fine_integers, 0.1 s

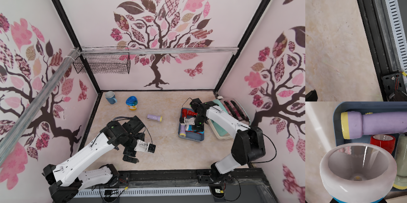R 260 -226 123, 0 -1 -100, 96 -28 0, 36. L 95 132 219, -4 -33 -94, -96 28 -6, 93. Camera -125 66 879, 64 -1 -76, -2 -100 0
25991,-22620,12329,25097,18827,-95,3586,9483,13152,21861,17217,-23239,3599,9332

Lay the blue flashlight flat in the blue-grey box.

25745,-23662,11286,25105,18810,-101,1450,9473,13162,21860,17217,-23240,3589,9420
